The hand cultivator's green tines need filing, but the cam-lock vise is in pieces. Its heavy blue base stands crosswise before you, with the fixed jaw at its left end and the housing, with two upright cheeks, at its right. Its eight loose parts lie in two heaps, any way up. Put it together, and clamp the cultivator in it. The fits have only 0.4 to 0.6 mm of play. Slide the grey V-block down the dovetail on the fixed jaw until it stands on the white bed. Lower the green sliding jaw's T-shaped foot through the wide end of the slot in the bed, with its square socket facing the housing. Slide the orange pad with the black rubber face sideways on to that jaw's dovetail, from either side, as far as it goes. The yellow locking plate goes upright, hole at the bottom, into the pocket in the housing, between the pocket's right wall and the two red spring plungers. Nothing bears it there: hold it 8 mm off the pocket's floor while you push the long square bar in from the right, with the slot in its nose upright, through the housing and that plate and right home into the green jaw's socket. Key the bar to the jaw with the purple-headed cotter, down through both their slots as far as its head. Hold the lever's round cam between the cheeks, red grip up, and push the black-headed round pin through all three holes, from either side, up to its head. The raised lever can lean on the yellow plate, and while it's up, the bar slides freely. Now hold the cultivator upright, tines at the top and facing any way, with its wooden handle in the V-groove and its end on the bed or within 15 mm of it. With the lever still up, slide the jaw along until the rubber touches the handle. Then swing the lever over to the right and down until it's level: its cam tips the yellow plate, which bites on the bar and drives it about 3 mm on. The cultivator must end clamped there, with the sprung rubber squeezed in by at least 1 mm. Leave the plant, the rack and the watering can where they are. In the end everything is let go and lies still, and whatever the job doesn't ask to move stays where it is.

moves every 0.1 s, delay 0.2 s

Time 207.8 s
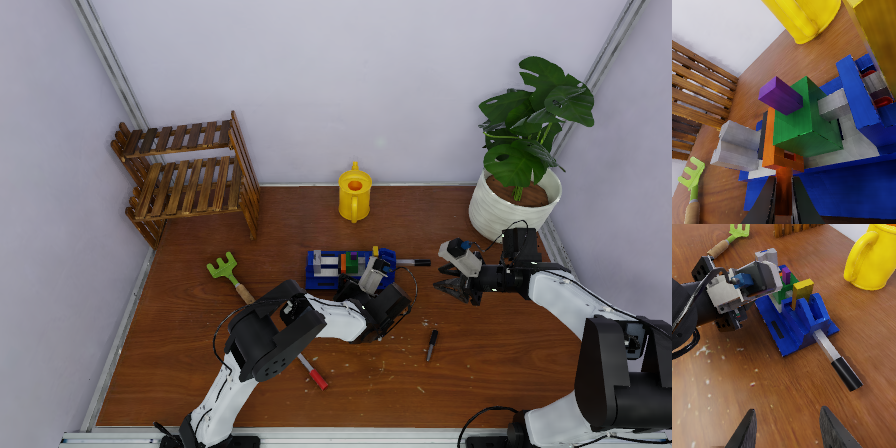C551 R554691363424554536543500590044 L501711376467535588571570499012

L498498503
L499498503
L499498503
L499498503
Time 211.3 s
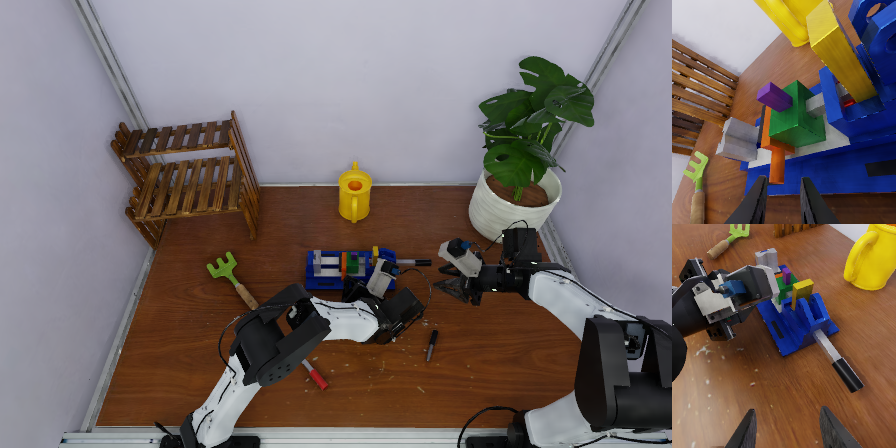C551 R554691363424554536543500590044 L505709372465535587571571499025

L504486497
L504490498
L501496498
hold
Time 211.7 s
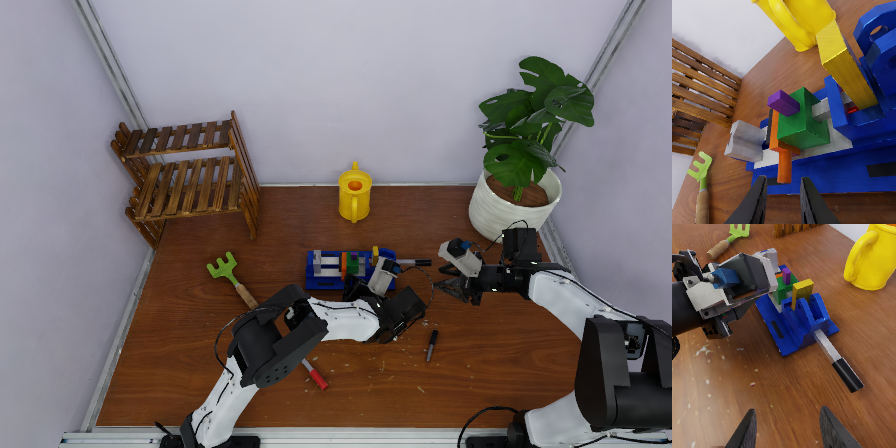C551 R554691363424554536543500590044 L506705372466535587571570500025

L499502500
L500502500
L500502500
L500502500
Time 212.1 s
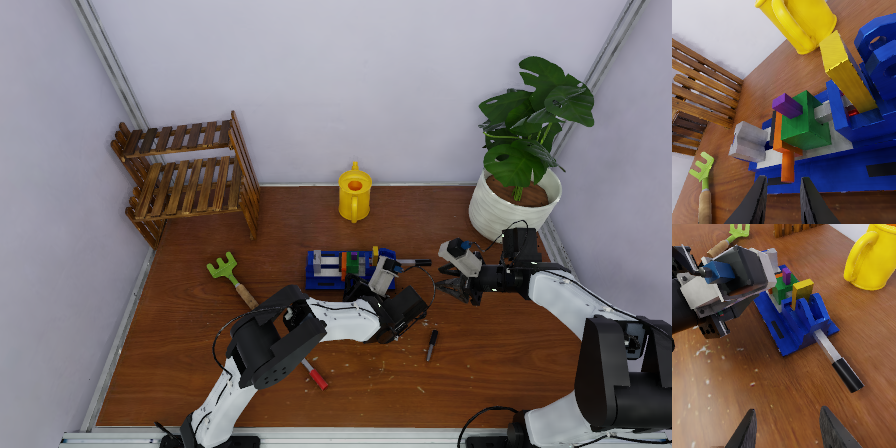C551 R554691363424554536543500590044 L506704371466534587571570501025

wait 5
L499502498499502502511
L499502496498503503511
L497503490494508505506
L496502485491512507500
L496500480488517508500
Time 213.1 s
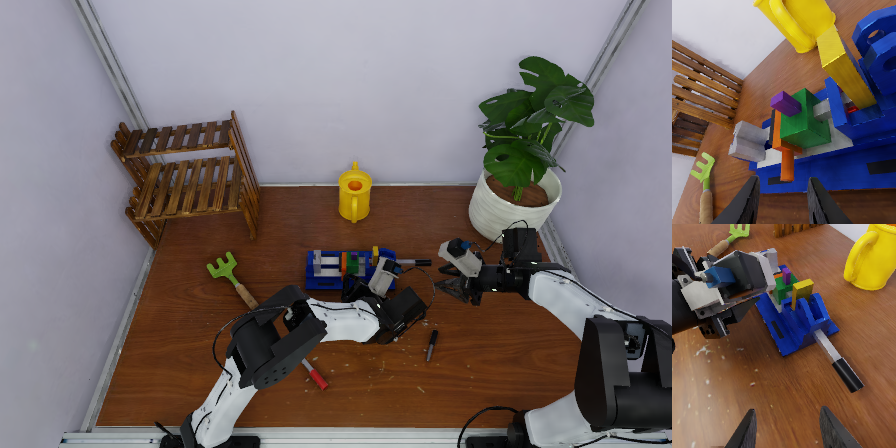C551 R554691363424554536543500590044 L505705371466534587570572499035

L500499479486519508500
L501502478484521509500
L502505478484522510500
L501508477483523512500
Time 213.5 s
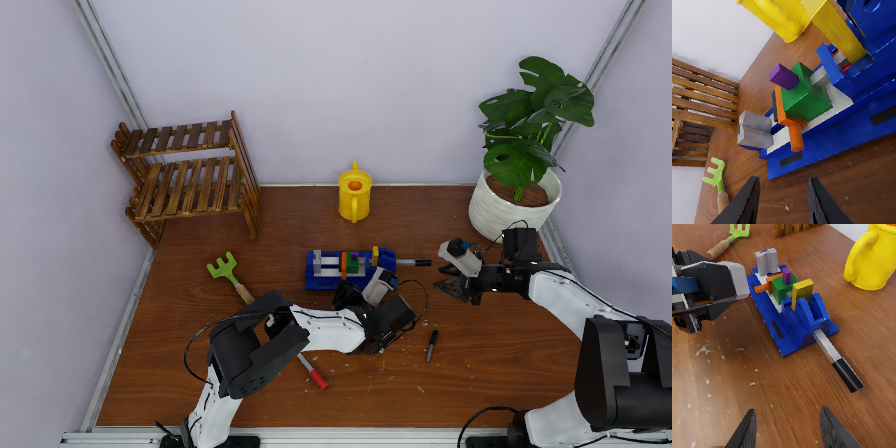C551 R554691363424554536543500590044 L502704365474540588561577483035

L500509476482523512500
L501509476482523512500
L500509474482524512500
L498511472481524513500
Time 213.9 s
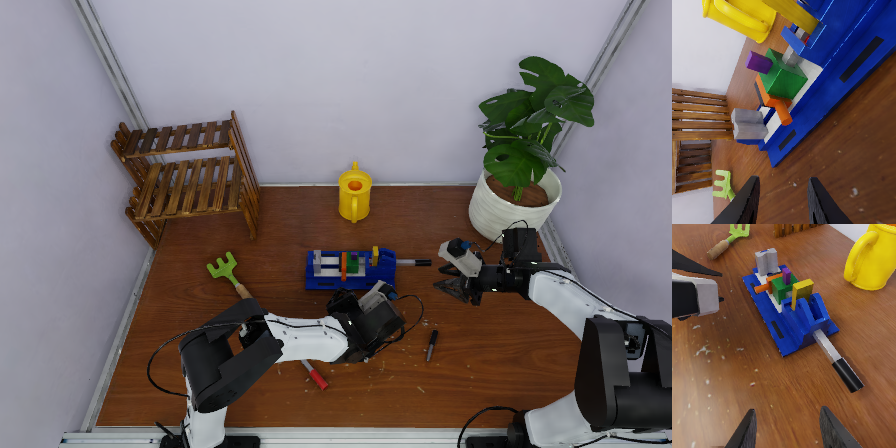C551 R554691363424554536543500590044 L500704357486552584545579459035

L496512471481524514500
L496513470481524514500
L495514469481524515500
L494514468480524515500
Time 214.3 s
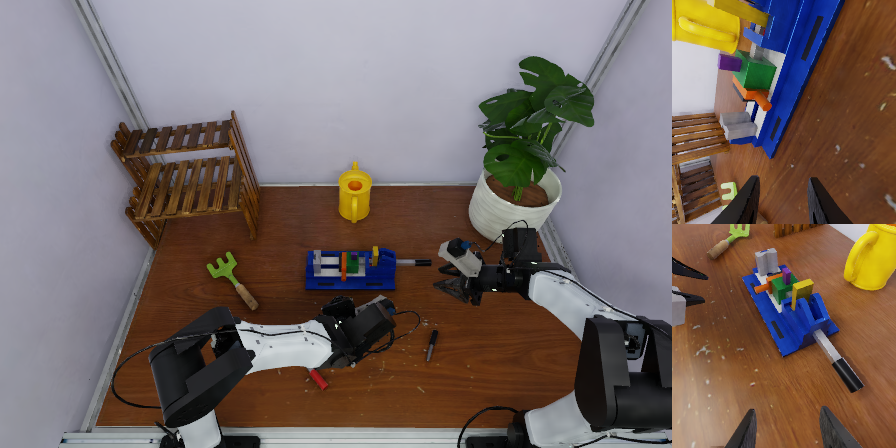C551 R554691363424554536543500590044 L499704351496563578526576440035

L494514468480524515500
L493514467480524515500
L491514466480524515500
L490514465479524515500
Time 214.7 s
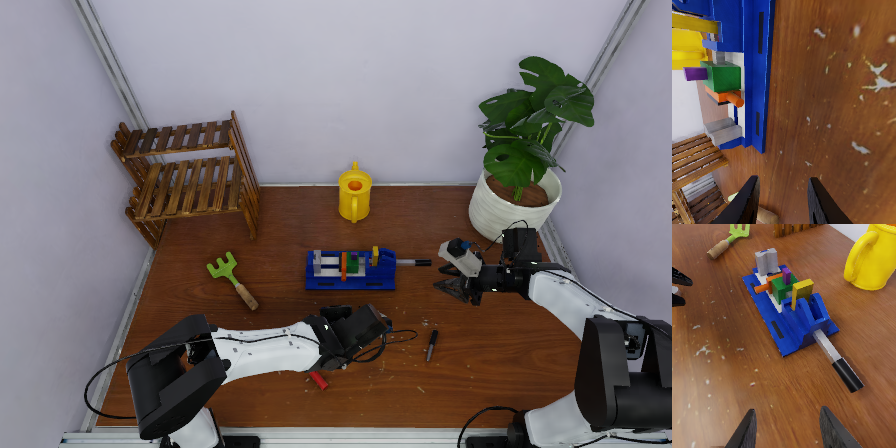C551 R554691363424554536543500590044 L498705345502572569506569428035

L490514464479524515500
L490514464479524515500
L491512465479523514500
L492509465480523513500
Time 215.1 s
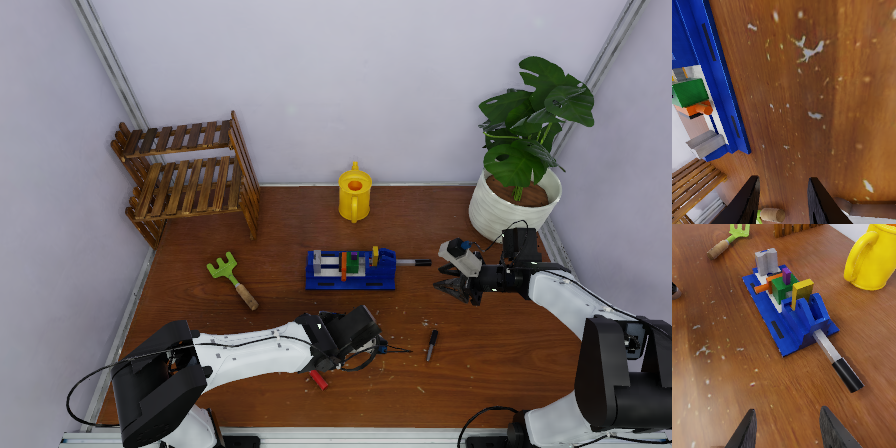C551 R554691363424554536543500590044 L495707336503584555478554419035

L494506466480523512500
L494504466480524512500
L494503466480524512500
L493503466480523512500
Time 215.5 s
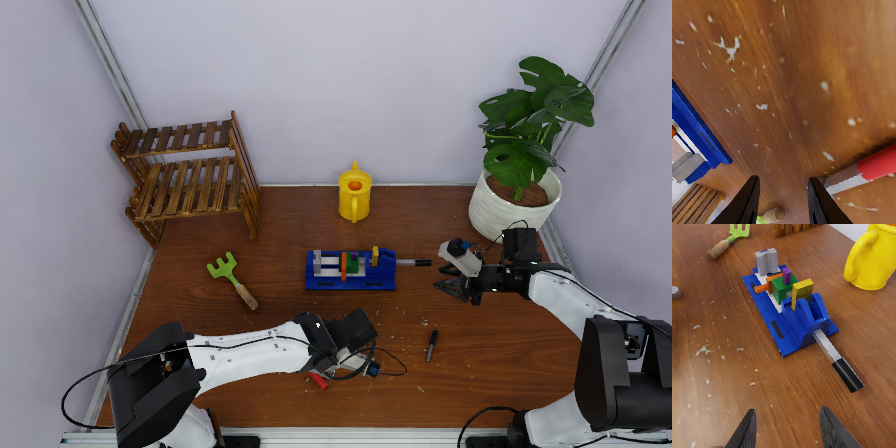C551 R554691363424554536543500590044 L492709329501591542458539418035

L493504468482520511500
L493504472483517509500
L494506475485514508500
L494506477486512508500
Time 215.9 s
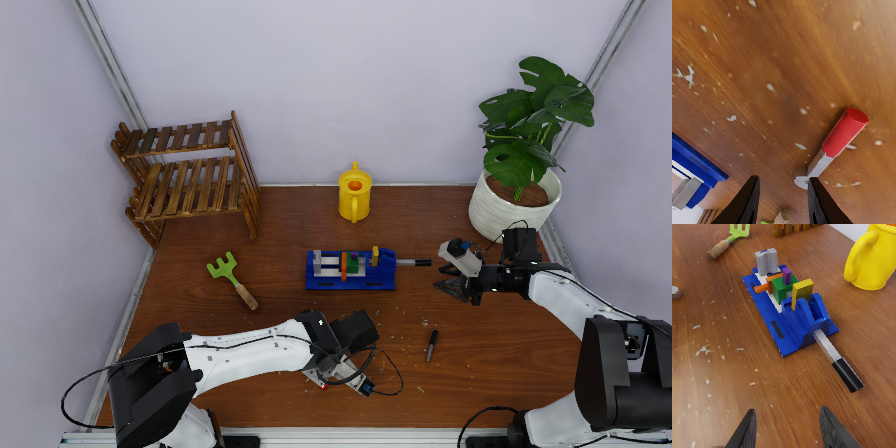C551 R554691363424554536543500590044 L490708322498595531440523424035

L496506479487511507500
L496506479487511507500
L496506482488508505500
L496506483489507505500
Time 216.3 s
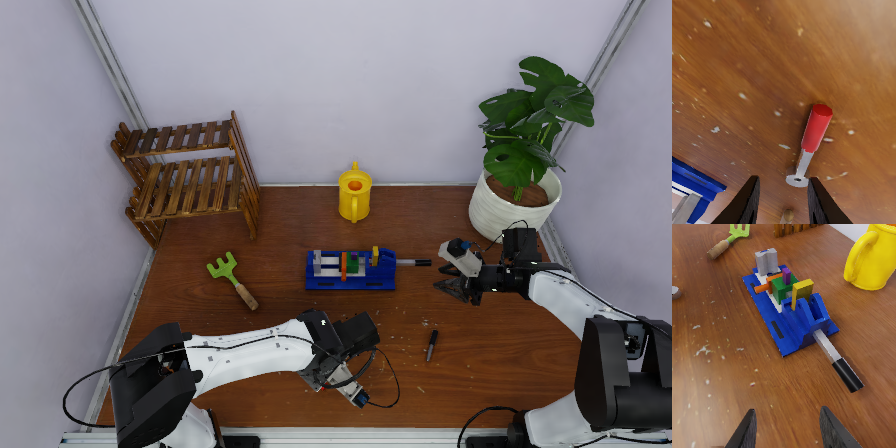C551 R554691363424554536543500590044 L489708318494597524431514429035

L496506483489507505500
L497506485490506504500
L498506486491505504500
L498506488492503503500
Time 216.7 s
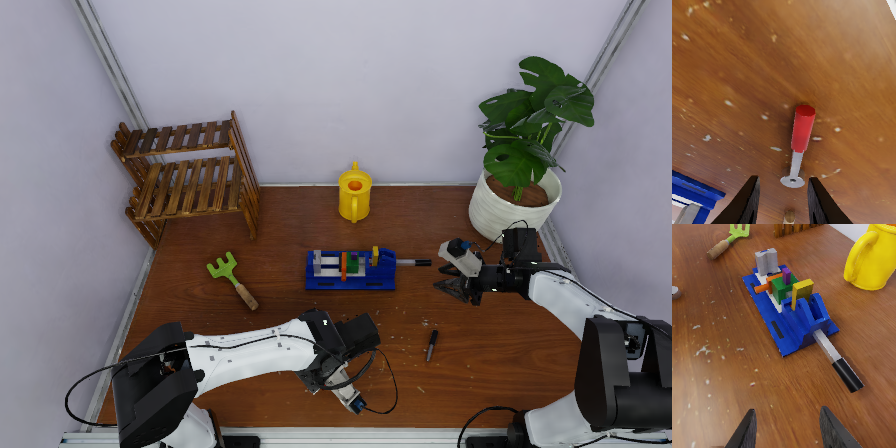C551 R554691363424554536543500590044 L488708316492598521427508432035

L499506489492502502500
L499506489493502502500
L499505490493502502500
L499504491494501502500
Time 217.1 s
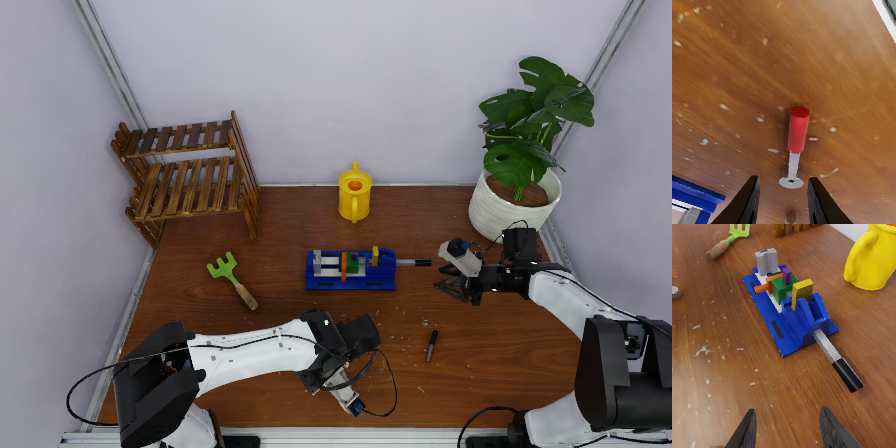C551 R554691363424554536543500590044 L488709315492598519425506434035

L500502494496501501500
L500501496
hold
hold
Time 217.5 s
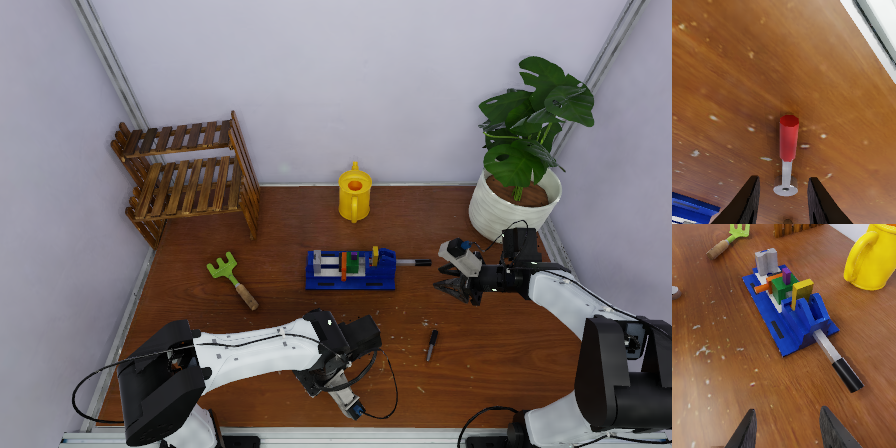C551 R554691363424554536543500590044 L488710313490599514424502435035

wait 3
L500505501
L500510500499500499500
L500516500
L500521499
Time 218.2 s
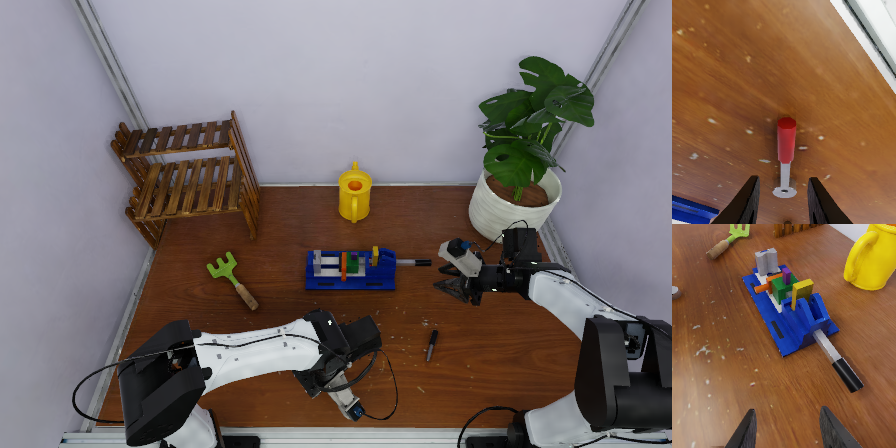C551 R554691363424554536543500590044 L488710313490599513424501435035

L499522500498499499500
L501516501
L502513502
L501512502
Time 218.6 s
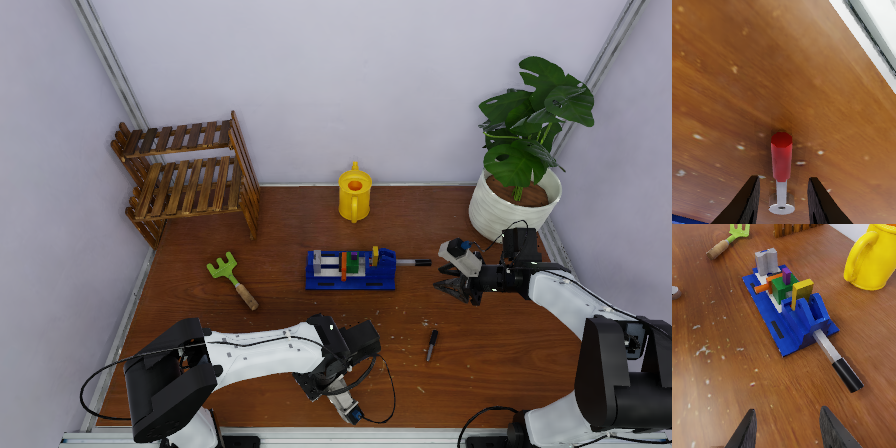C551 R554691363424554536543500590044 L488715312490599511424499435035

L499514501
L498514501
L499511502
L499510502
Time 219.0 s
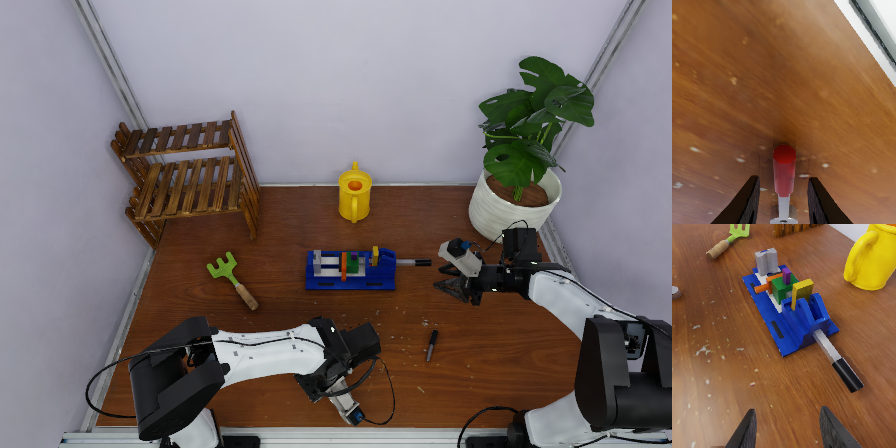C551 R554691363424554536543500590044 L488717312491599511424500435035

L498510502
L497509502
L497508502
L498506502
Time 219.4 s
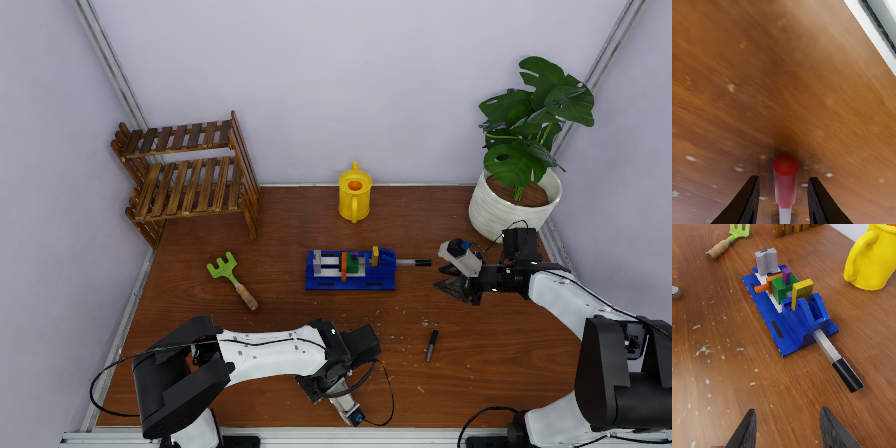C551 R554691363424554536543500590044 L488719312491599511423500436035

L497505501
L497505501
L497505501
L497504501
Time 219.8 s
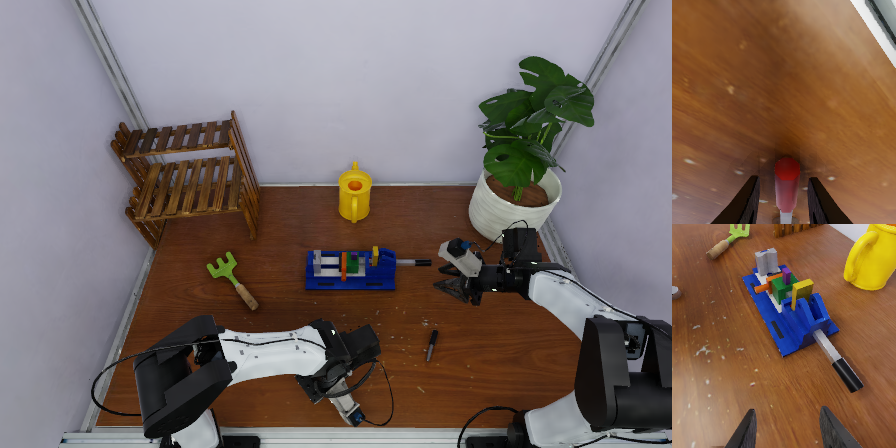C551 R554691363424554536543500590044 L489720312491599511424501436035

L499502501
hold
hold
hold
